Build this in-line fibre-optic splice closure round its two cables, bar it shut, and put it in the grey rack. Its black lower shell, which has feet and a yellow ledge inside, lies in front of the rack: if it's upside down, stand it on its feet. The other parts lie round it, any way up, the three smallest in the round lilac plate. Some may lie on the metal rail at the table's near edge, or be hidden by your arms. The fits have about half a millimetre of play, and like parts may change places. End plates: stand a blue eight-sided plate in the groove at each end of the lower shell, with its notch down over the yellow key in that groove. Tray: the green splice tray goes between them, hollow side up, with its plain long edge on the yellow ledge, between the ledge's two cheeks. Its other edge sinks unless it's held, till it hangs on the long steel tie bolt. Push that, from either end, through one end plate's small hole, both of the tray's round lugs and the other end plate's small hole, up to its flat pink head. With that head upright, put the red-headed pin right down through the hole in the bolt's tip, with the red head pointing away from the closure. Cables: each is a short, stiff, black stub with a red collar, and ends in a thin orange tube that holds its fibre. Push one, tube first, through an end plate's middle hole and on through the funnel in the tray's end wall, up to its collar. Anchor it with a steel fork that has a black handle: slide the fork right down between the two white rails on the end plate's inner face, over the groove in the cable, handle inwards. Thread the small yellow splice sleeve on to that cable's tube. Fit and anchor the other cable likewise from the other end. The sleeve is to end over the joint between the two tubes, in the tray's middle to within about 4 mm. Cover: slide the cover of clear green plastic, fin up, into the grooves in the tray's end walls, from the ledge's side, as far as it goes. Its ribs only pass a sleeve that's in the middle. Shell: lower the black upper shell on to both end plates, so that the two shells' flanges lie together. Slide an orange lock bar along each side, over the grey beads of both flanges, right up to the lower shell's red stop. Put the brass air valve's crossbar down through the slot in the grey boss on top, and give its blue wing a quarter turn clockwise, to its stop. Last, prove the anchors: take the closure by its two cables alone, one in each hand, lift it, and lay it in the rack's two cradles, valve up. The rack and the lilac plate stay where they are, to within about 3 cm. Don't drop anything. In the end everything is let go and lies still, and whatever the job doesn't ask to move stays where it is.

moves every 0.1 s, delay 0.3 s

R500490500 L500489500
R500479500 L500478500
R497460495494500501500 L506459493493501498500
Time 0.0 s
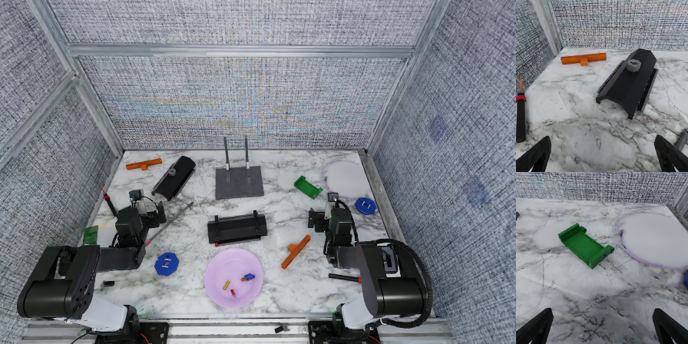C550 R562709379502544590600496500095 L400702380481533592598504518095

R494443492490500503500 L512443489486502495500
R488442480476501505500 L521447477472503492500
R482458465460501507500 L528470463456504489500
R480484450447502506500 L532503449442504489500
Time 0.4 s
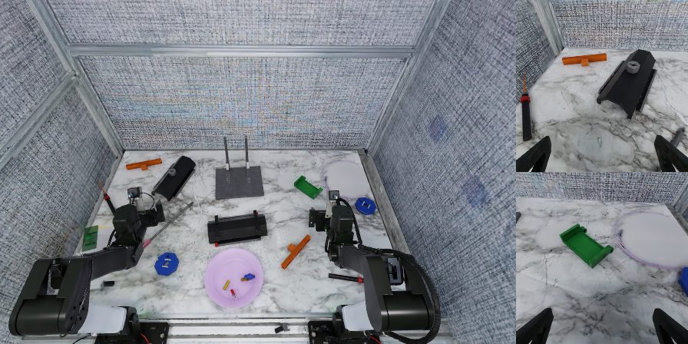C550 R561702379502546589600497500095 L401695379482536592598504518095

R482501437439504504500 L534519438433504489500
R482505430440504501500 L537515431435504492500
R484501427444503498500 L538507427439504494500
R488498430456502496500 L533504427451504497500
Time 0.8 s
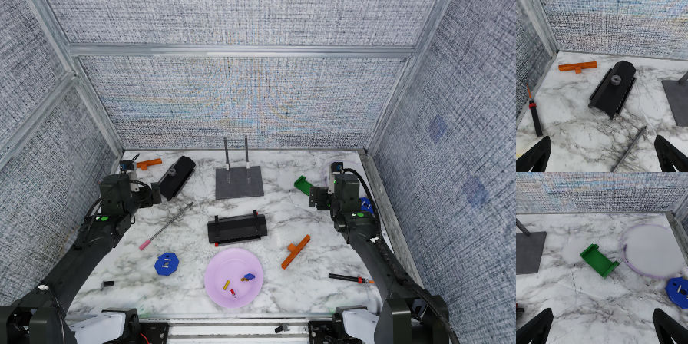C550 R557678379498557582600502501095 L406673378487550586599500515095

R494496436467501495500 L525504430461504499500
R498497448478500496500 L515503441473504501500
R499494462486499496500 L511497456483504501500
R500493474491499497500 L507496470490503500500
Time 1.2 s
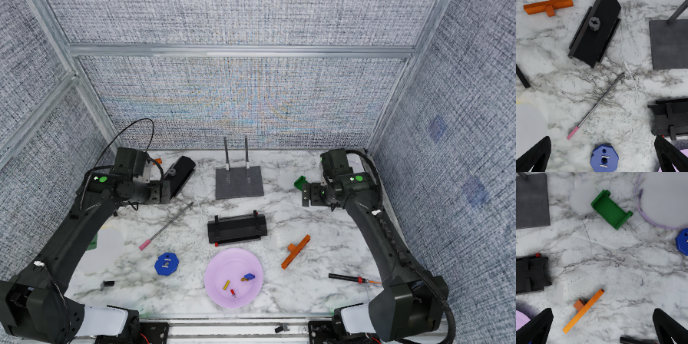C550 R548673364497589545600504500095 L420671365497587549600499507095

R500491481495499498500 L505495478494502500500
R501492488497500498500 L503494485496501500500
R501495491 L502493490
R501495493 L501492493
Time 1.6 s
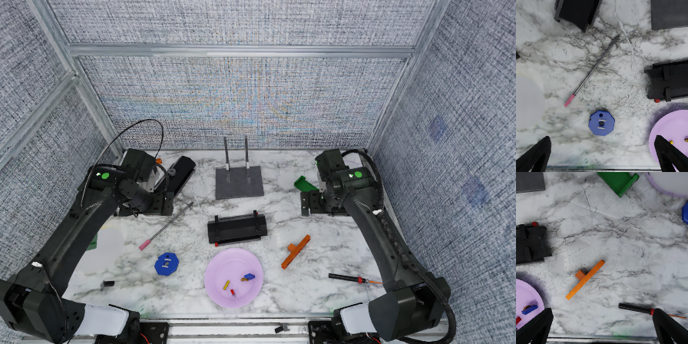C550 R547672354498595532600501502095 L424671354498594533600501503095

R501495494 L501494493
R502495495 L501495494
R502495496 L501495494
R502494496 L501495494
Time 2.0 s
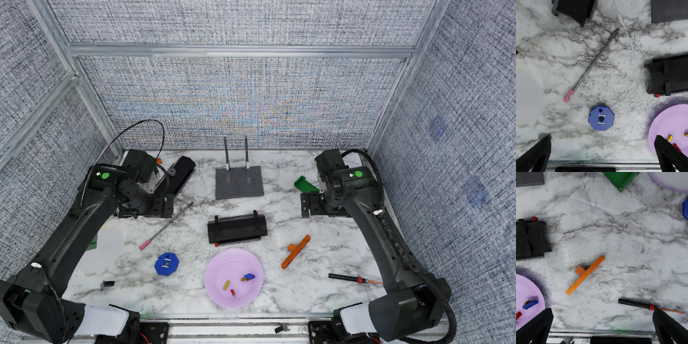C550 R547671353498595530600501502095 L425671352498595531600501502095

R502494496 L501495494
R501495496 L501495494
R501495496 L501495494
R502495496 L501495495
R502495496 L501495496
R502495496 L501495497
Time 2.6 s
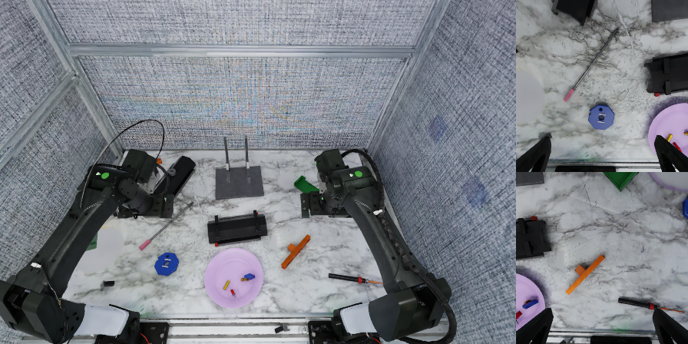C550 R547671353498595530600501502095 L425671352498595531600501502095

R502495496 L501495497
R502495496 L501495497
R501495497 L501496496
R501495498 L501496496
R500497498 L501496496
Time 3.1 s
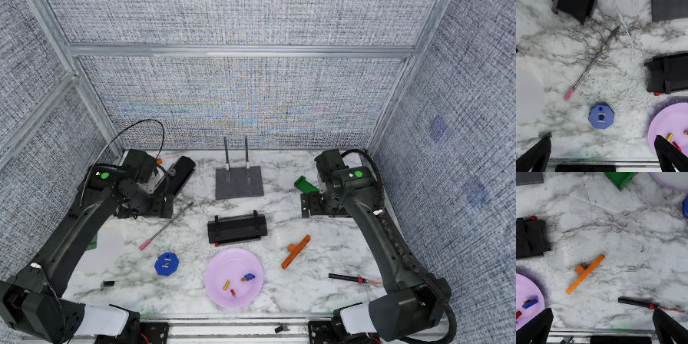C550 R547671352499596530600501502095 L425670351498595531600501502095

R500498498 L501496496
R500498499 L501496496
R500498499 L501496497
R501498499 L501497497
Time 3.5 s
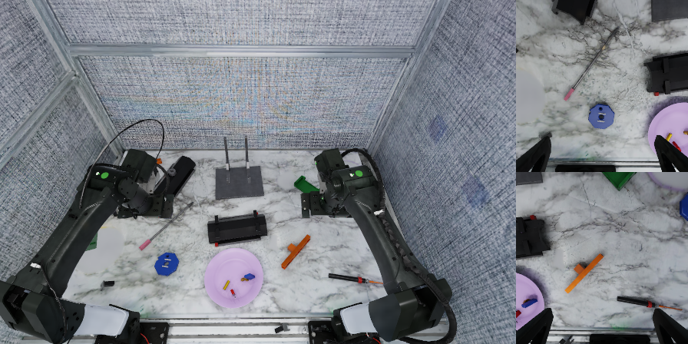C550 R547670352500595530600500501095 L425670351498595531600501502095

L500497498
L500498498
L500498498
L500498499
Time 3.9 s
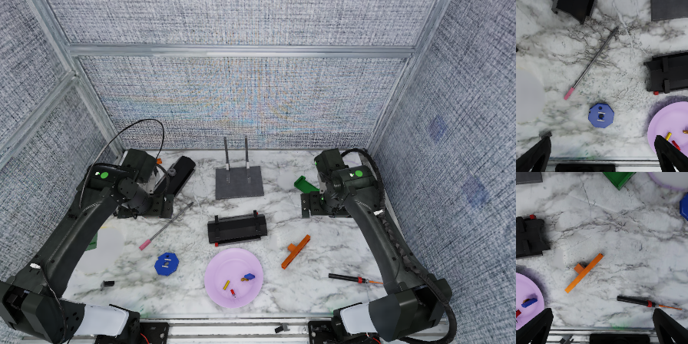C550 R547670352500596529600500501095 L425670351498595530600501502095

L500498499
L500498499
L500498498
L500498499
L500498499
L500498499
L500498499
L500498499
L509504501500505500500
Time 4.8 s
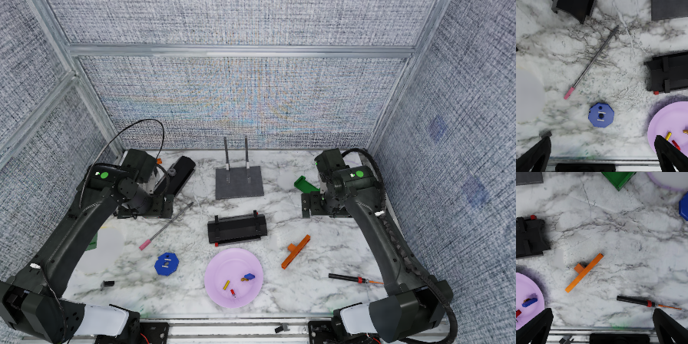C550 R547670352500595530600500501095 L425670351498595530600501502095

L519510504499511501500
L534520509497523504500
L544530515495532506500
L552538520492540509500
L555539522491545510500
L556535523491549509500
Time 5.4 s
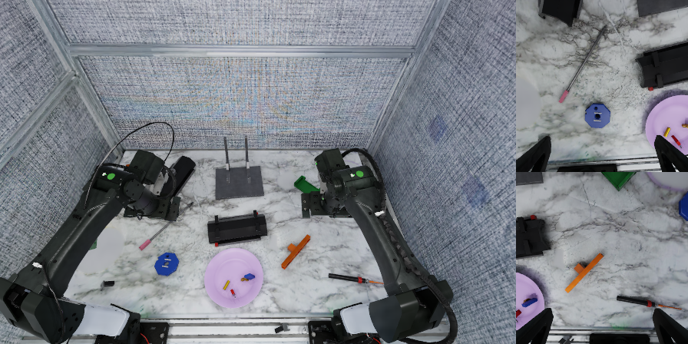C550 R547670352500595530600500501095 L431671351501595530599503489095

L555531522492551508500
L555534520491552508500
L555537517490552508500
L554543514489550508500
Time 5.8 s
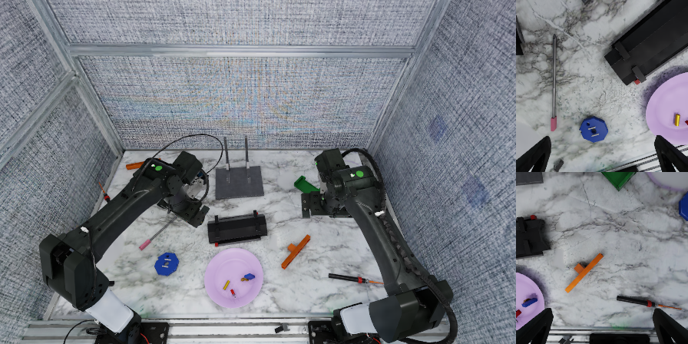C550 R547670352500595530600500501095 L449682357502598518585508447095

L552548512488548508500
L543550508489539506500
L536551505491530505500
L521547500493519504500
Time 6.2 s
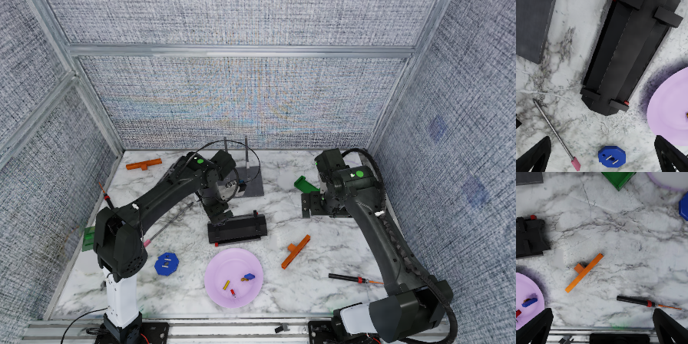C550 R547670352500595530600500501095 L468692365503599510549508413095

L514542500495511502500
L507535500496506501500
L503534499497504501500
L500530497496503501500
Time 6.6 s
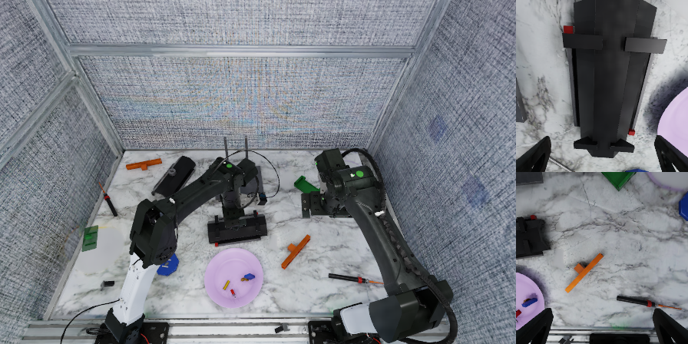C550 R547670352500595530600500501095 L480705367500600503522503403095

L499526496495502502500
L500520496496502501500
L499519496496502502500
L499519495495502502500
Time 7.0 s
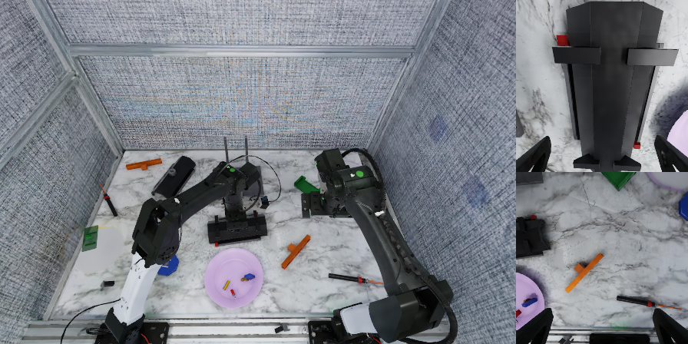C550 R547670352500595530600500501095 L481710368501600504519504402095

L498519494495502502500
L498519494495502502500
L498519494495502502500
L497519494495501502500
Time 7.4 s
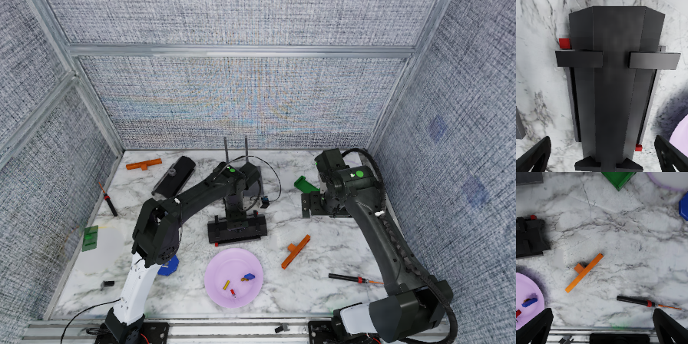C550 R547670352500595530600500501095 L482710369501600505519505402095

L497519493495501503500
L497517494495501503500
L498514496496501502500
L498512496496501502500
L498512496496501502500
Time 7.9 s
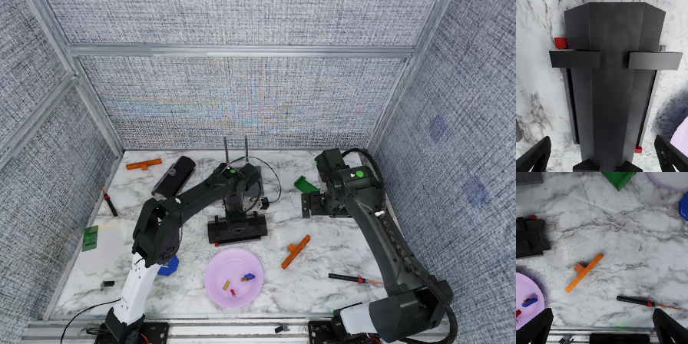C550 R547670352500595530600500501095 L481711368501600504519504402095

L498511496496501502500
L498511496496501502500
L499510496497501501500
L499510496497501501500
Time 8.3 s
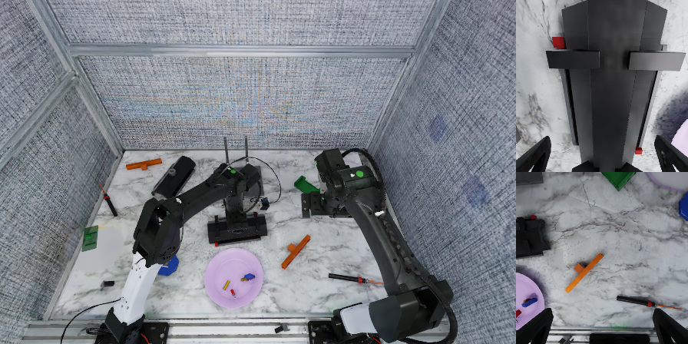C550 R547670352500595530600500501095 L481712368501600503519503402095

L498510496497501501500
L498510496497501501500
L498510496497501501500
L498509496497501501500
L498509496497501502500
L498508497497501501500
L498508497497501501500
L498508497497501501500
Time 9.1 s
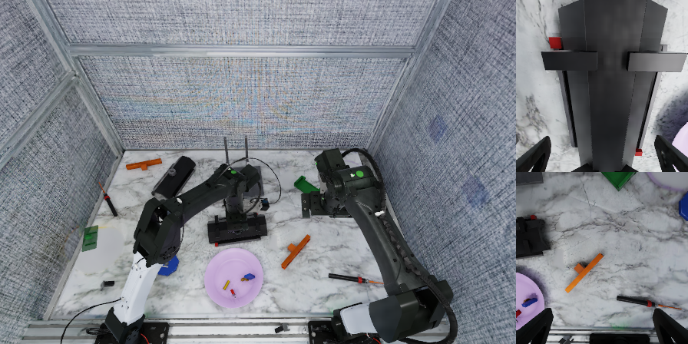C550 R547670352500595530600500501095 L481713368501600503519503402095

L498508497497500502500
L498508497498500502500
L498507498
L498505498
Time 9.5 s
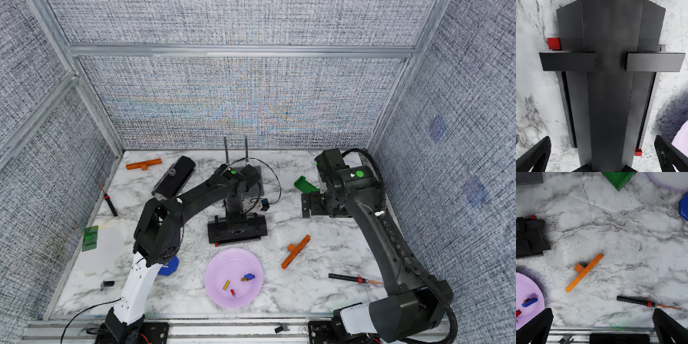C550 R547670352500595530600500501095 L481713368501600502518502402095

L498505498
L498505498
L498505498
L498505498
L498505498
L498504498
L498504498
L499503499
L499502499
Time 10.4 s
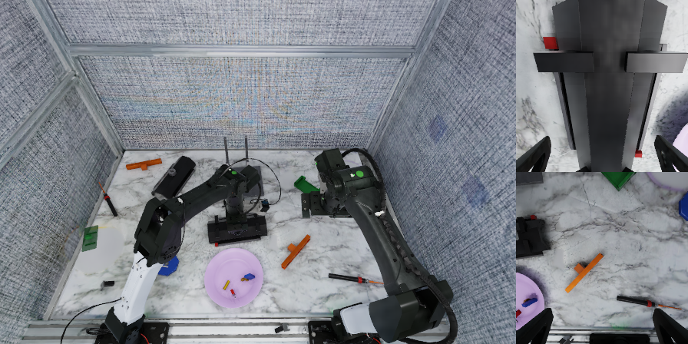C550 R547670352500595530600500501095 L481714368500600502518502402095

hold
hold
hold
L499506499
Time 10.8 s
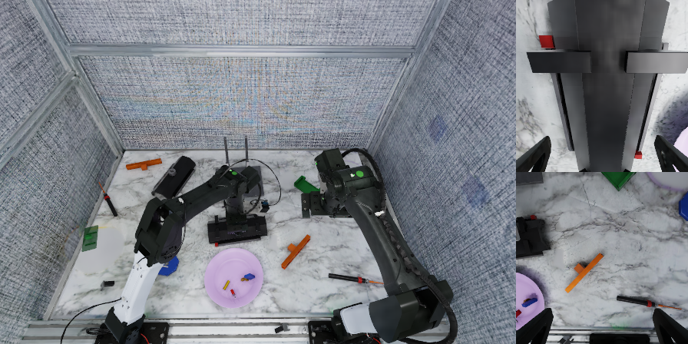C550 R547670352500595530600500501095 L481714367500600501518501402095

L500511499
L500516499
L502518500
L503517501
L504516503
L504512504
L504509504
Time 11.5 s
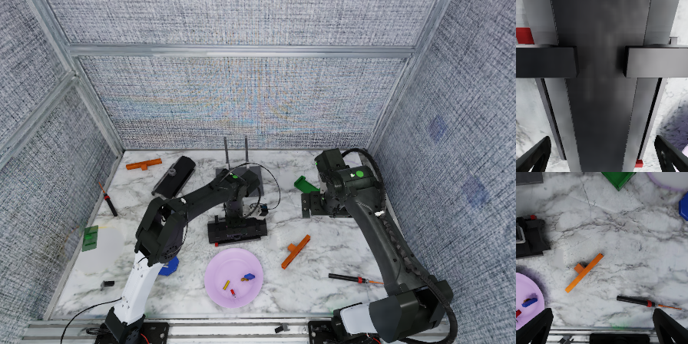C550 R547670352500595530600500501095 L480719366498600499518499402095

L503505503
L503503503
L502502503
L502502503
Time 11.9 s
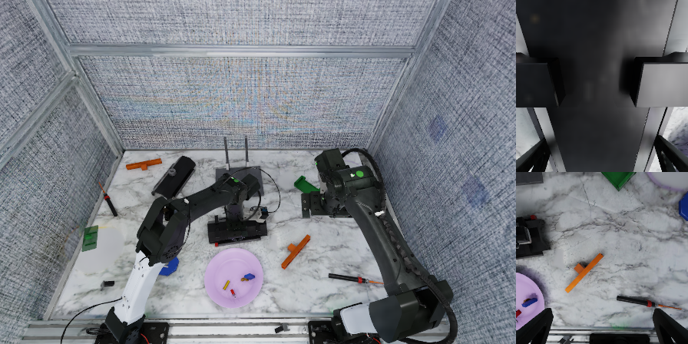C550 R547670352500595530600500501095 L480723366498600499518500402095

L502502502
L502502502
L502501503
L502501502
L502501502
L502502503
L502502503
L502502503
L502501503
L502501503
L502502502
L502501502
L502501502
L501501502
L501501502
L502502502
L502501502
L501501501
L501501502
L502501501
L501501501
L501502502
L501502501
L501501501
L501501501
L501501501
L501502501
L501501501
L501501501
L501501502
L501501501
L501501501
L501501501
L501502501
L501502501
L502501501
L501501501
L501501502
L501501501
L501501501
L501501501
L501501501
L501501501
L501501501
L501501502
L501501501
L501501501
L501501502
L501501501
L501501501
L501501501
L501501501
L501501502
L501501502
L501501501501500500460
L501501501501500500460
L501501502501500500460
L501501502501500500460
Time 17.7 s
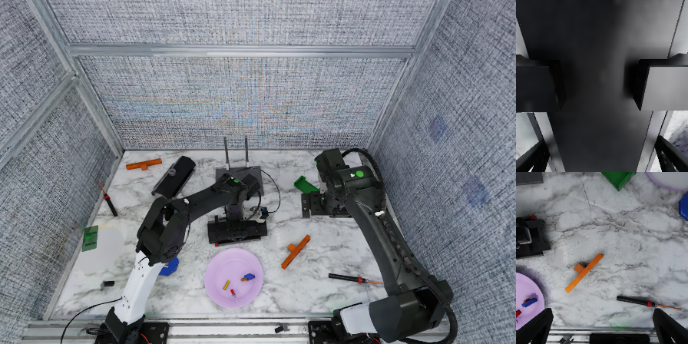C550 R547670352500595530600500501095 L481723366499600499518500402089

L501501502501500500460
L501501502
L501501502
L501501502
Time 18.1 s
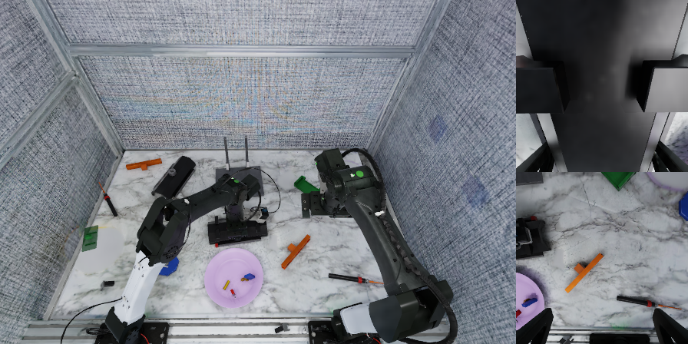C550 R547670352500595530600500501095 L481723366499600499518500402084

L500501502
L500501502
L501501502
L501500502
L500501502
L501500502
L500501502
L500500502
L500501502
L501501502
R499500500500500500460 L501490502
R500500500500500500460 L501479502
R500500500500500500471 L501459502502500500490
R500500500500500500491 L501439502
L500419496509501495490
L498408489515502491490
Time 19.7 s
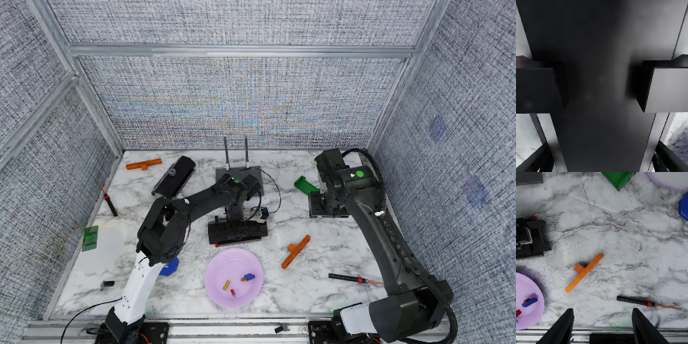C550 R547670352500595530600500501054 L481723366499600500517500402084

R489498500498500505500 L495407479524504485490
R478497500496499510500 L499402479534504478490
R465493500492503520500 L504412483541504471490
R455491499488506529500 L511423493545503467490
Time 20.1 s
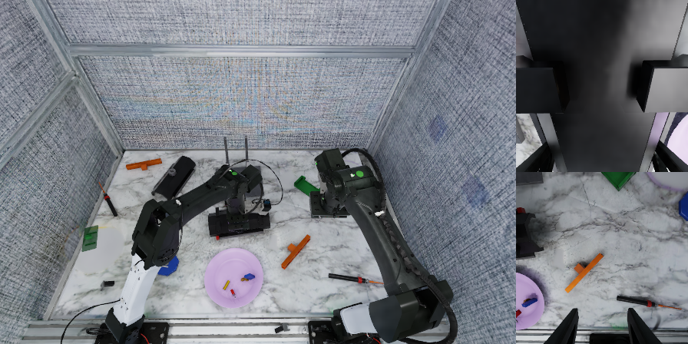C550 R547670352500595530600500501047 L483708366502600508516508402084

R451489496483511537500 L517436500546502464490
R449488494479514541500 L520440503546501461490
R450487493475516544500 L522440503546501458490
R450485494473516545500 L523434503546500455490
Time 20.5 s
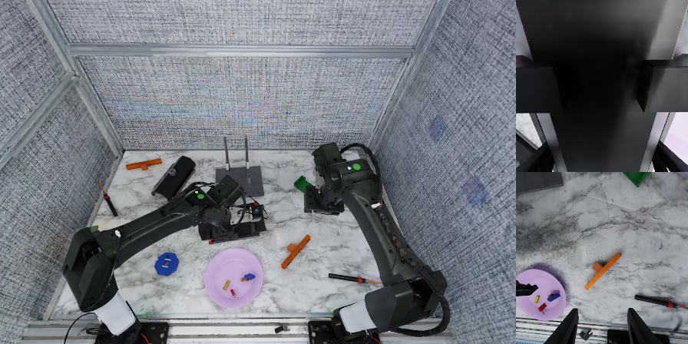C550 R539668353485596525599516497047 L480691354524590537513535407084

R449483494471514546500 L524430502543500454490
R447480495470512546500 L522427500540500454490
R444479495468508545500 L520429497535501457490
R441481496467504544500 L516431494531501459490
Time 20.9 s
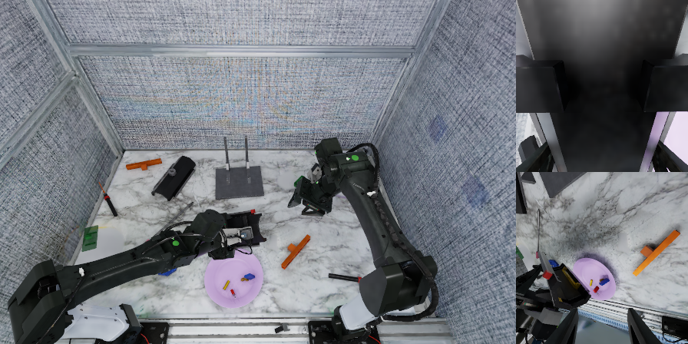C550 R526666353452587510583549475047 L481692347546565561522558422084

R438487495471497535500 L514434494524501466490
R434490493477490527500 L511438494519502473490
R439495490486490519500 L509444498514501478490
R449498491493493513500 L506453498511501483490
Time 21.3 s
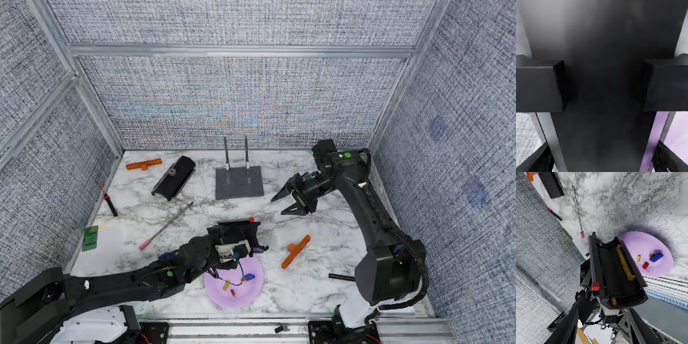C550 R512663353423563494557565450047 L485692342562536570535567434084

R465498493497497509500 L504458501509500485490
R474500495498499507500 L503460502508499487490
R481497496499500506500 L502460503508499487490
R485495496499500505500 L502461503508499488490
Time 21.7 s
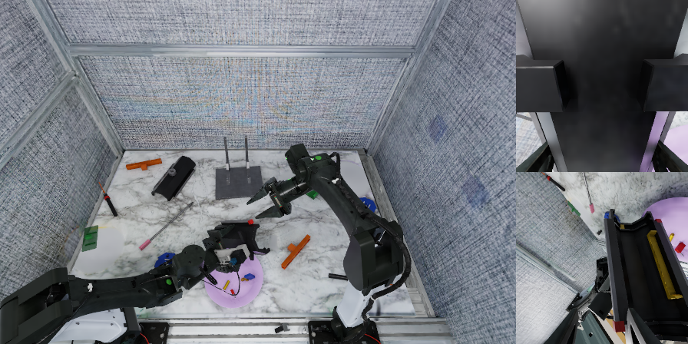C550 R496665350416550479553565445047 L487687340566525570540568438084

R490491495500499505500 L502462504507499488490
R493489495501499505500 L502462504507499489490
R496490494501499505500 L502462504507499489490
R496490493500498504500 L502462504507499489490
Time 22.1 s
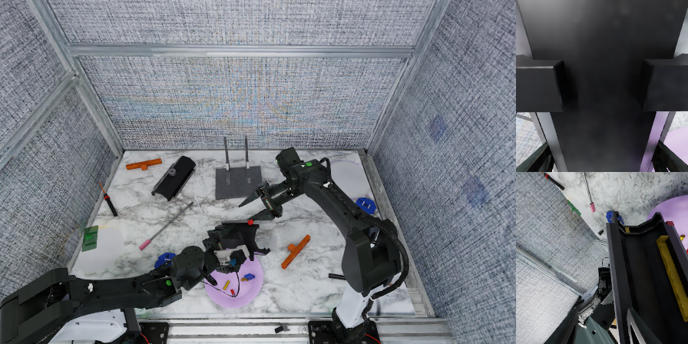C550 R490668350415548478551565443047 L487687340567523571541568439084

R497490492500498504500 L502462504507499489490
R497490492500498504500 L502462504507499489490
R497490492500498504500 L503464503507499489490
R497490492500498504500 L503469503506500491490
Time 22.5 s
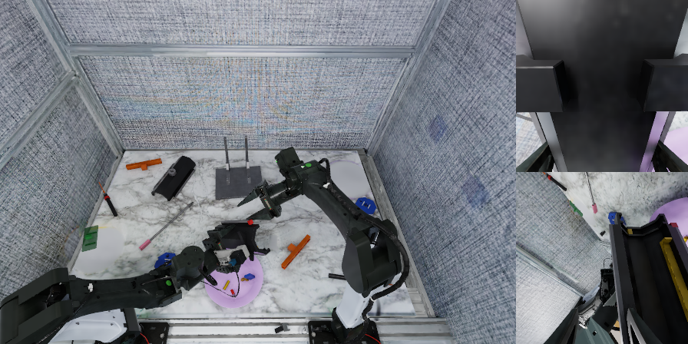C550 R489668350415548479550565443047 L487687340567523571541568439084

R497490492500498504500 L503478503504500494490
R497490492500498504500 L503486502503500496490
R497491493500498504500 L503488502502500497490
R497493493500498503500 L503488502502500497490
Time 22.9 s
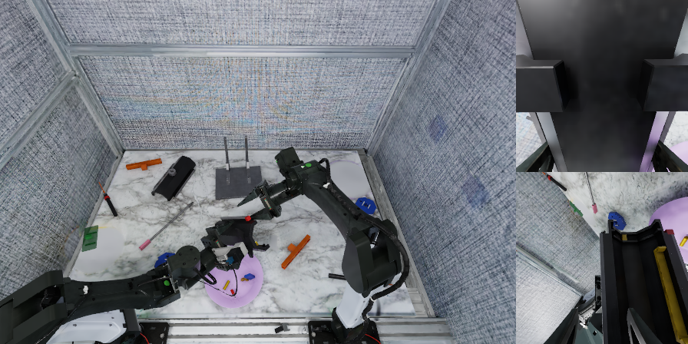C550 R489668350415548479550565443047 L487681340568516572546567442084

R497494494500498503500 L502489502
R497494494500498503500 L502490502
R498494494500498503500 L502490502
R498494494500498503500 L502489502
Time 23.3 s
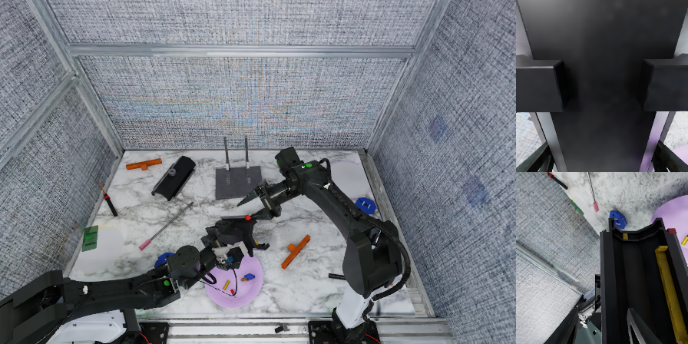C550 R489667350414547480550566443047 L487680340568515572546567442084

R498494494500498503500 L502490502
R498494494500498503500 L503490502
R498494494500498503500 L502490502
R498494495500498503500 L502490502
R498496496 L503490502
R499498498 L502490502
L502490502
L502490502
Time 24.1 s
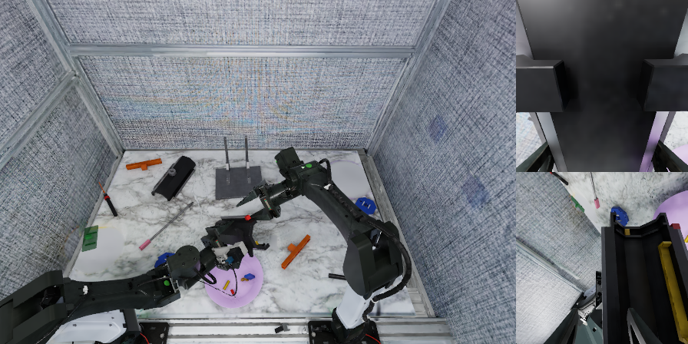C550 R488666349414546478549566444047 L487680340568515572546567442084

L502490502
L502490502
L503490502
L502492501
L501495501
